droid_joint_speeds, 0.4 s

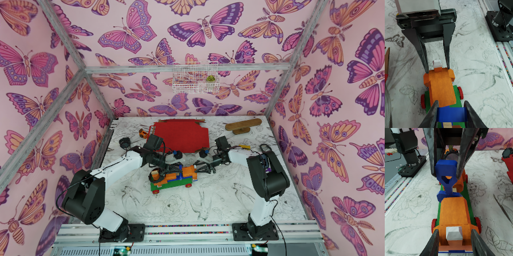R joints 19 105 57 -22 -68 -65, 275 -42 112, -18 92 -36, 98 17 -6, 39. L joints -27 91 59 -32 49 53, 254 37 152, -7 -80 -59, -100 5 6, 32. Camera -107 -27 906, 63 0 -77, -1 -100 -1

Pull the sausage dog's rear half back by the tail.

[0.00, 0.00, 0.00, 0.01, -0.01, 0.01, 0.56, 0.00, 0.00, 0.00, 0.00, 0.00, 0.00, 0.77]
